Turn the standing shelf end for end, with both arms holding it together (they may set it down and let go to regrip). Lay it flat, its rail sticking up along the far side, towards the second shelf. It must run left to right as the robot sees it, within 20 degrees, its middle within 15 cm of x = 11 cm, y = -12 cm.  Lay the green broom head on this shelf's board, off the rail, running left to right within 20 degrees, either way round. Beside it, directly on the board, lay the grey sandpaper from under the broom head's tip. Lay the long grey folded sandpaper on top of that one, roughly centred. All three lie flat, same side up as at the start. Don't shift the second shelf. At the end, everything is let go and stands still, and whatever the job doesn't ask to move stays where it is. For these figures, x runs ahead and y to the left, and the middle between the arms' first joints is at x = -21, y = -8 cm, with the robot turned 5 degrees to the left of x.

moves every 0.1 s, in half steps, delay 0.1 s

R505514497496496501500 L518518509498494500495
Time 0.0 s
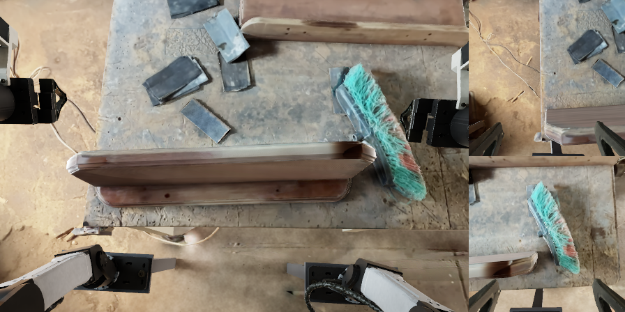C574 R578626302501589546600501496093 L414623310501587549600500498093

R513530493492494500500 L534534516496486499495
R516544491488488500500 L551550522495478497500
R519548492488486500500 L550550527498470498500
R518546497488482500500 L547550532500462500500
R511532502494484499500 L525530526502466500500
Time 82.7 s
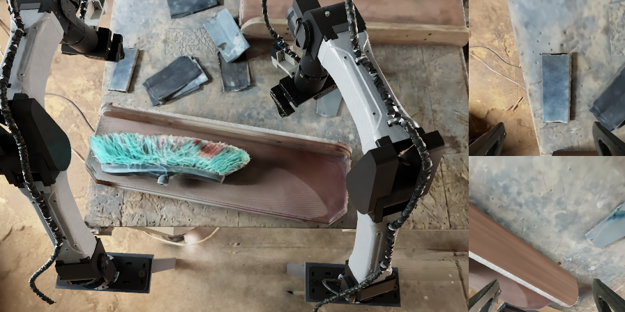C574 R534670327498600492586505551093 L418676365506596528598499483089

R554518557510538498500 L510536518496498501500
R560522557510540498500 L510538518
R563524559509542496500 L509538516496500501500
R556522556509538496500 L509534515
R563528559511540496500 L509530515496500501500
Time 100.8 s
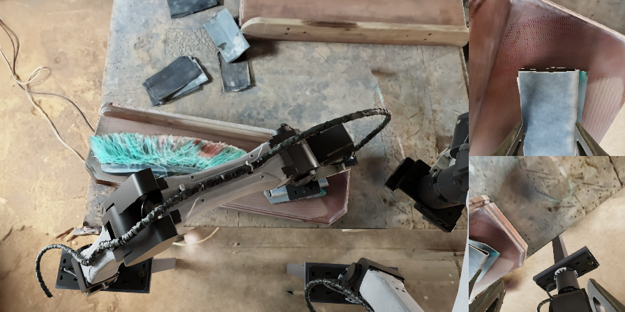C574 R579658273499600500576500435083 L535682289524597505521500402051

L493522497
L493520497
L491520498
L491520498
L493518497
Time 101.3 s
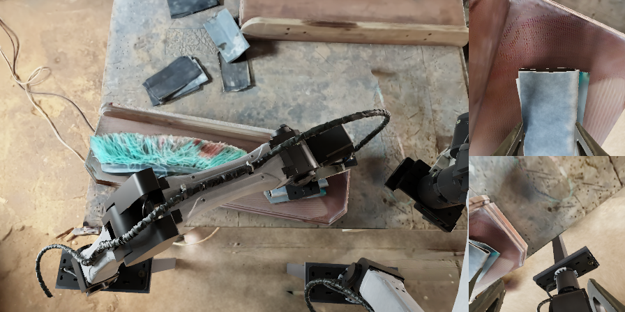C574 R580658273499600500576500435083 L535683289524597505521500402051

L496510499
L498504500
hold
hold
hold
L500498500500500500519
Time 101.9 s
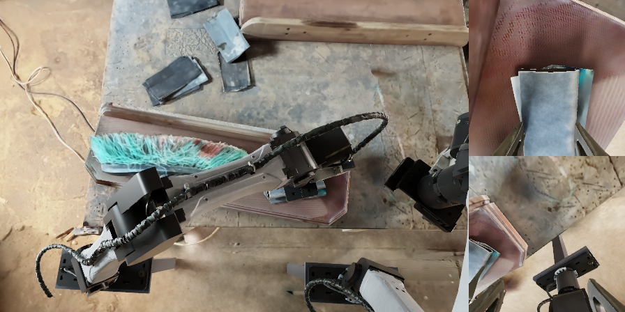C574 R579658273499600500576500435083 L534685288523597504520500402051

L498498500500500500519
L498498500500500500518
hold
hold
hold
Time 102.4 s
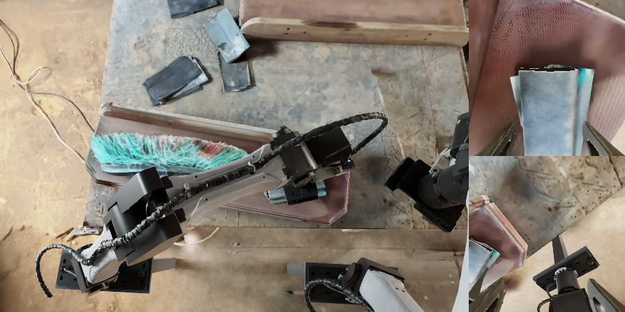C574 R580658273499600500576500435083 L534685288523597504520500402069

hold
L500478500
L500456500
L472432503502492500500
L449412508502484498500
L424410509504478497500
L409410516504474497500
L406420521504470497500
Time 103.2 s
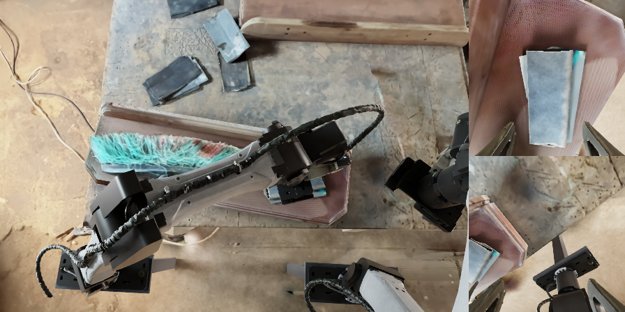C574 R580658273499600500576500435083 L528676288522597504524499403069

L434448517504476499500
L433458513502476502500
L429460514502476502500
L411452515502472502500
L430450518506476499500
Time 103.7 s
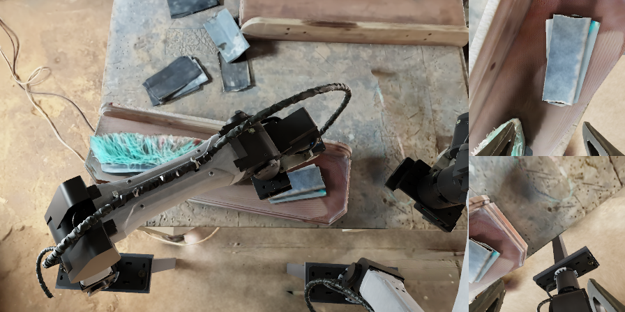C574 R580658273499600500576500435083 L515669289521598506535498406069

L430448518505476497500
L425454515506476499500
L409456516504472501500
L429460514504476499500
L429460514504476499500
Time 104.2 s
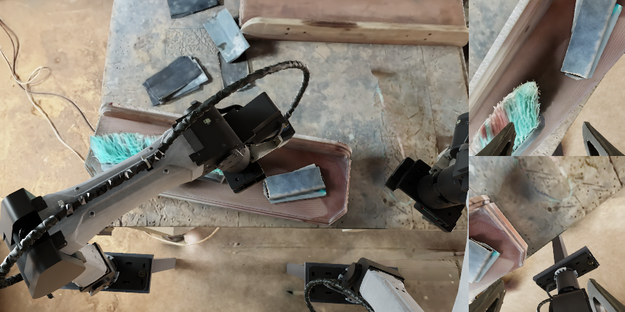C574 R580658273499600500576500435083 L501661292521597510547499412069

L425462513504476499500
L409462514502472502500
L427464510502478502500
L426464508502478502500
L422468507502476502500
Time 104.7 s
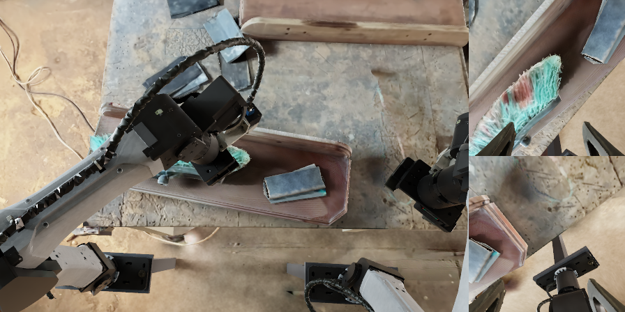C574 R580658273499600500576500435083 L487655294520597513558499419069

L408466508502474502500
L425468505502478502500
L435468503502482502500
L443476501500484502500
L444478505500484502500
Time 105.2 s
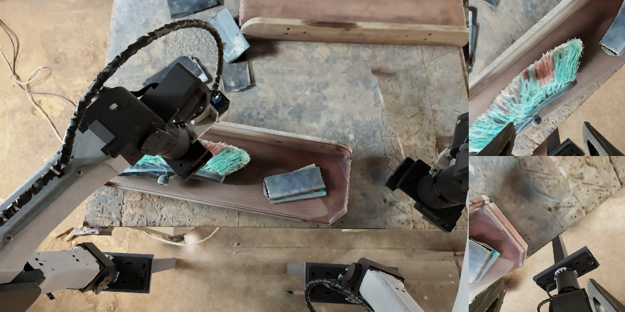C574 R580658273499600500576500435083 L476651296518597515568499426069

L447476502502486502500
L457476498504490501500
L465480499504492501500
L469482498502494502500
L469484500502494502500
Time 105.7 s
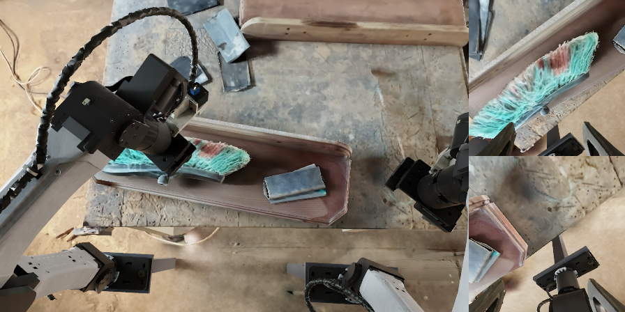C574 R580658273499600500576500435083 L468649297517597516573499432069

L469482500502494502500
L471480500504494499500
L473478499504494499500
L479480498504496499500
L485482497
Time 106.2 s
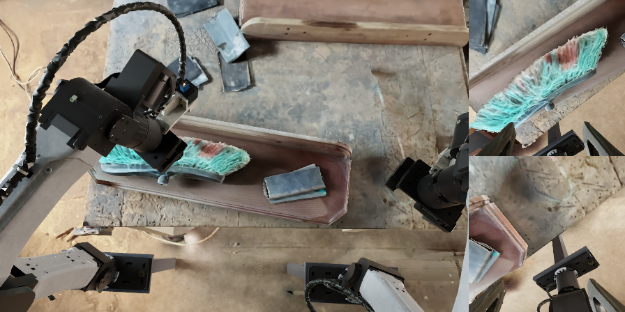C574 R580658273499600500576500435083 L464649298515598516575499434069

L489482498
L491482498
L492482500505498497500
L492482500505498497500
L494484499505498497500
L498488500
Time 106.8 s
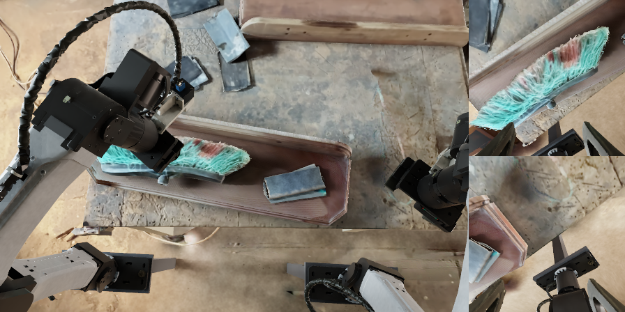C574 R580658273499600500576500435083 L463647298515597517576499434069

L500494500
L501496504
hold
hold
hold
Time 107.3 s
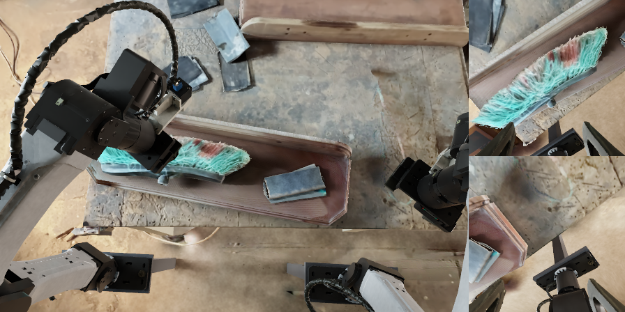C574 R580658273499600500576500435083 L463646297516597518576500435069

hold
hold
hold
hold
hold
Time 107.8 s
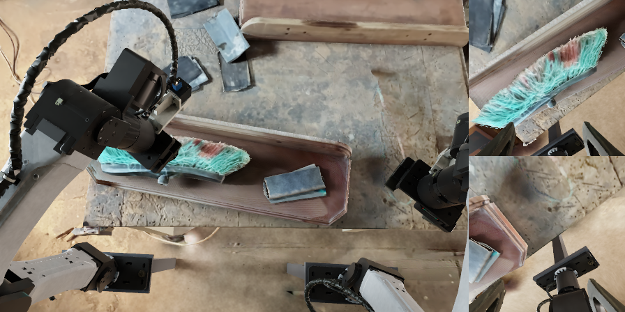C574 R580658273499600500576500435083 L463646297516597518576500435069

hold
hold
hold
hold
hold
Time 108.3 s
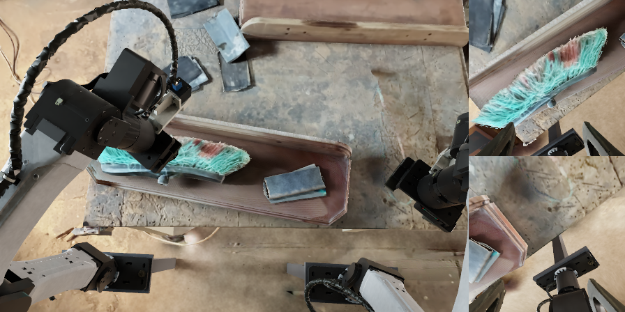C574 R580658273499600500576500435083 L463646297516597518576500435069

hold
hold
hold
hold
hold
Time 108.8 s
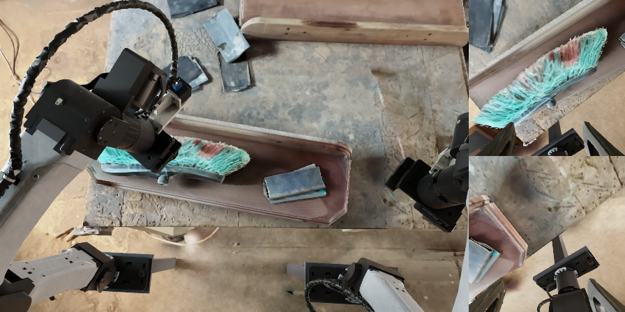C574 R580658273499600500576500435083 L463646297516597518576500435069

done
